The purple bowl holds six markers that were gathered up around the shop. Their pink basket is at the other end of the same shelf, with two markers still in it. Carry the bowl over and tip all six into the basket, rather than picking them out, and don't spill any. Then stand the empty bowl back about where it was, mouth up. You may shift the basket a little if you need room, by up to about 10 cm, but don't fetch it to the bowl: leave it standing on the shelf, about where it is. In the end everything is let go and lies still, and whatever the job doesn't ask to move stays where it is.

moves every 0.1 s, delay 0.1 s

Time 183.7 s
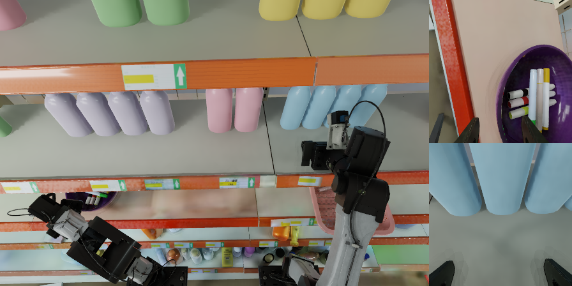C555 R571643351499556583600502500093 L364721334461580546516457589043

L498498503
L498498503
L498498503
L498498503
L492505511496500504500
L485511519493500506500
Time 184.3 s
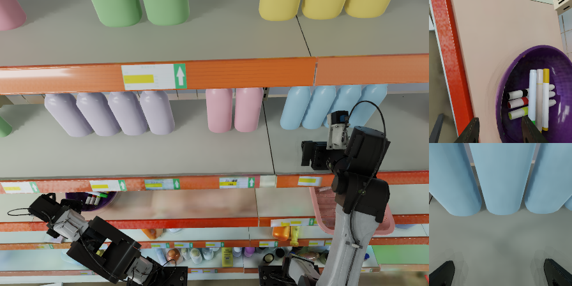C555 R571643351499556583600502500093 L363722335460580546517457589043

L491524514489500504500
L497530505488499503500
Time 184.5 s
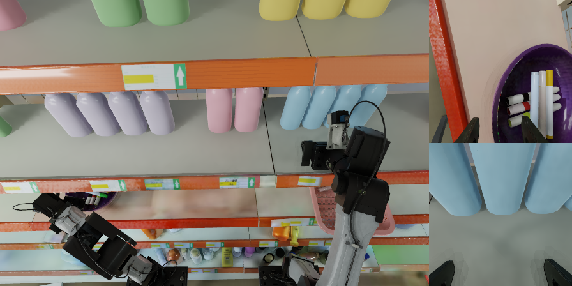C555 R571643351499556583600502500093 L363727338461582542519462591043

L498526501489498503500
L500525499490498503500
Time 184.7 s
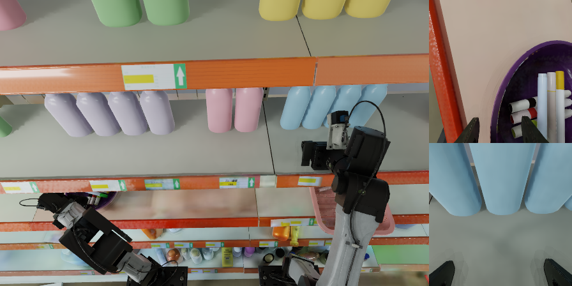C555 R571643351499556583600502500093 L362730339459583539519466592043

L501522497492498502500
L502519496493498501500
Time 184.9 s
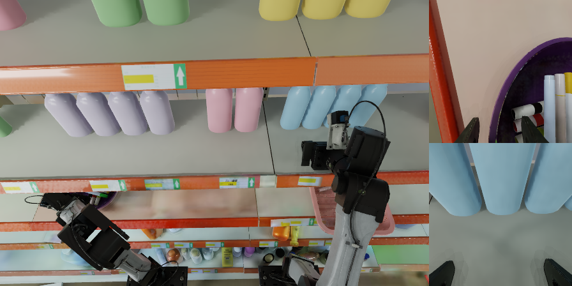C555 R571643351499556583600502500093 L362733341457583535520471594043

L502514495495499500500
L503510495496499500500
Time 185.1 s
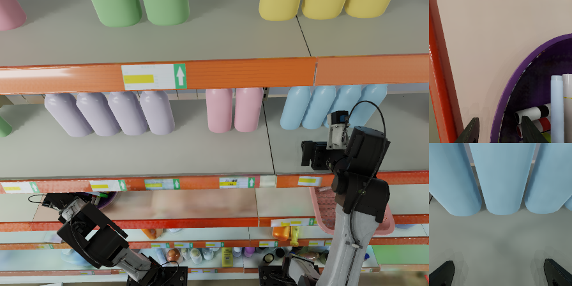C555 R571643351499556583600502500093 L362735341457584533520473594043

L503507495497499500460
L503506496498500499460
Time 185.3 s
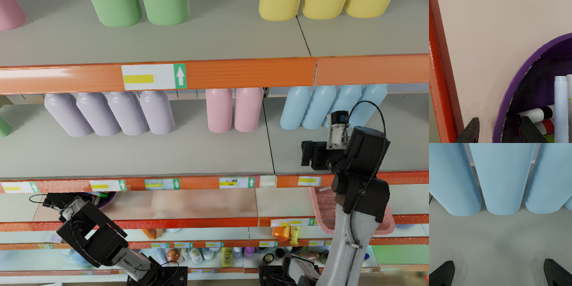C555 R571643351499556583600502500093 L362735340456584531519475595018

L503506496498500499482
L503506495498500499493
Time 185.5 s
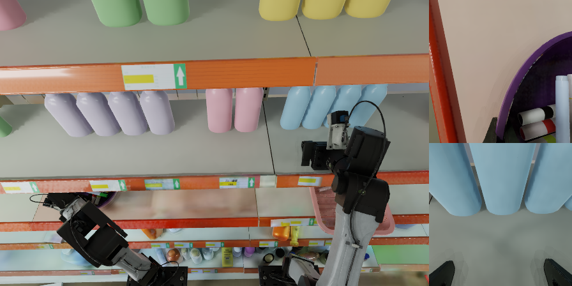C555 R571643351499556583600502500093 L362735340456584532519474595007

L503506495498500499493
L503506495498500499493
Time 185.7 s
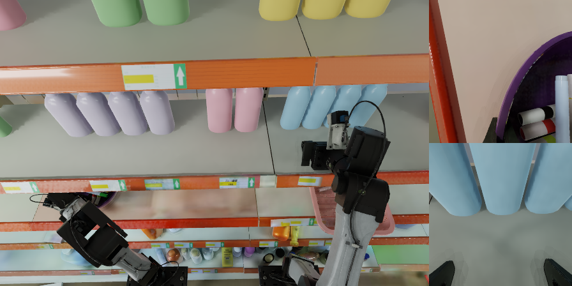C555 R571643351499556583600502500093 L362735340456584532519474595007

L502498494500499500493
L501490492501499502493
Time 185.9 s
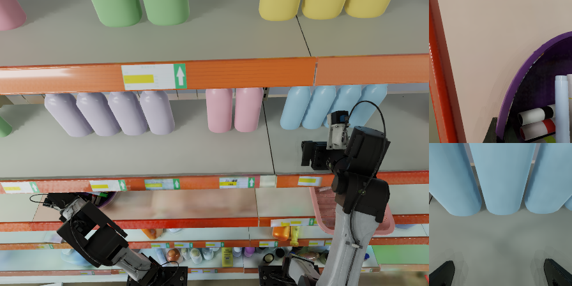C555 R571643351499556583600502500093 L362735340456584532519474595007

L500482491503498503493
L499474491504498505493
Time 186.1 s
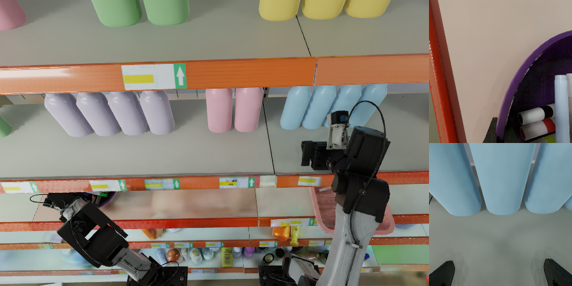C555 R571643351499556583600502500093 L362735340456584532519474595007

L497471494505498506494
L495469495505498506494
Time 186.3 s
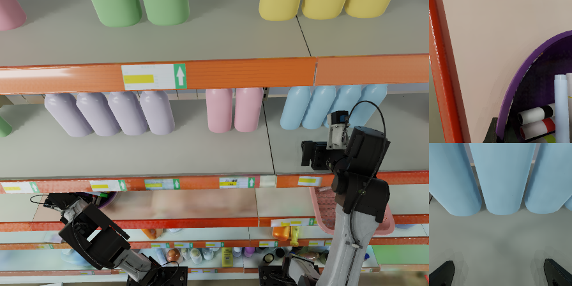C555 R571643351499556583600502500093 L363733339454583532520474595007

L495476495504498504494
L496483495503499503494
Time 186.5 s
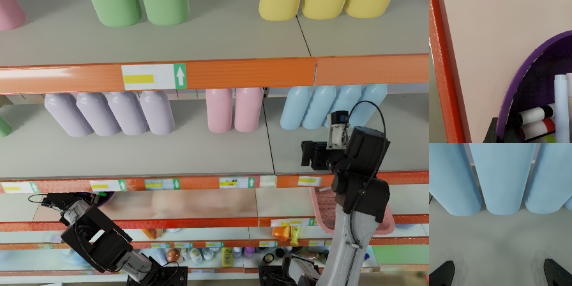C555 R571643351499556583600502500093 L363730339453582533520473594007

L496485495503499503494
L496485496503499503494
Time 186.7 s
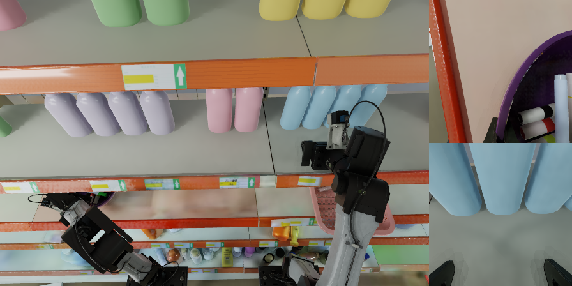C555 R571643351499556583600502500093 L363730339453582533520473594007

L496485496503499503494
L496485496503499503494
L496485496503499503494
L496485496503499503494
L497487497503499502494
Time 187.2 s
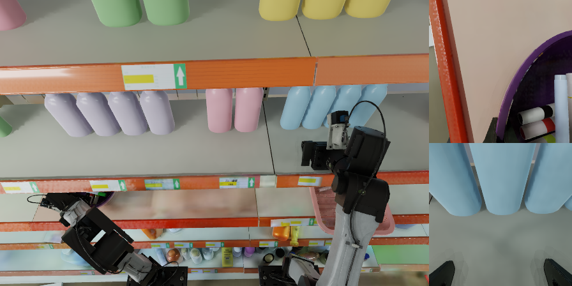C555 R571643351499556583600502500093 L362729339452581533519473594007

L499493499
hold
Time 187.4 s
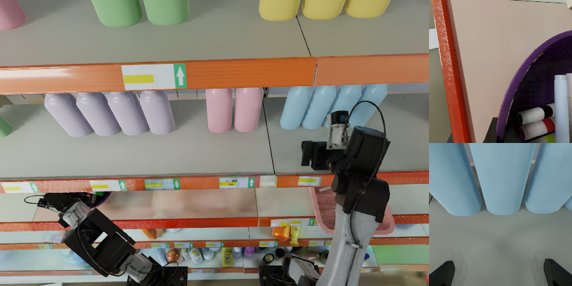C555 R571643351499556583600502500093 L361727338450580534519472594007

hold
hold
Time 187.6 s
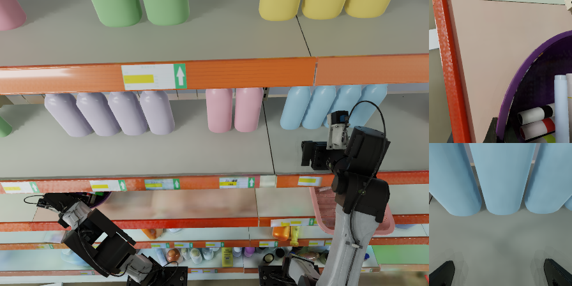C555 R571643351499556583600502500093 L361727338450580534519472594007

L513502503500503498494
L525503506500505497494
L540504509498507498494
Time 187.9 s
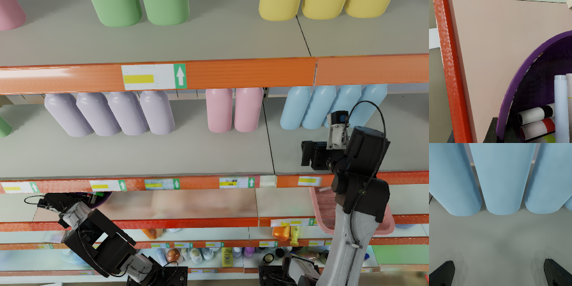C555 R571643351499556583600502500093 L363727337451580534519472594007

L550503513498510498494
L563503516497512498494
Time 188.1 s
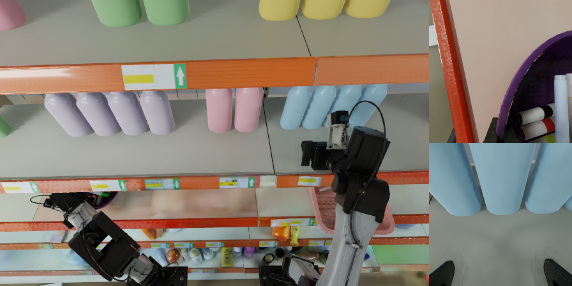C555 R571643351499556583600502500093 L369728338454581535523473593007

L570503516497513498494
L575504516497514498494
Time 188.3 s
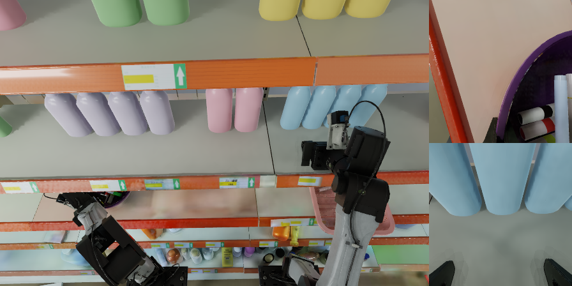C555 R571643351499556583600502500093 L384728342459583538533475591007

L575504514498514498494
L574504511498513498494
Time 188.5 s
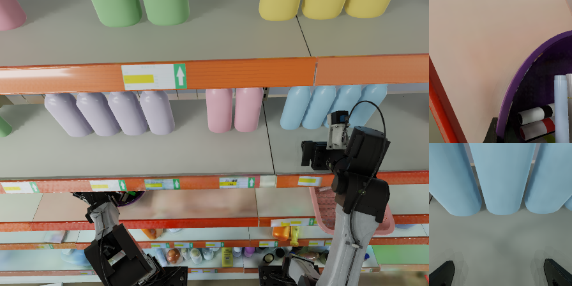C555 R571643351499556583600502500093 L397729345465584541542475587007

L574503510498513499494
L573502508499513499494
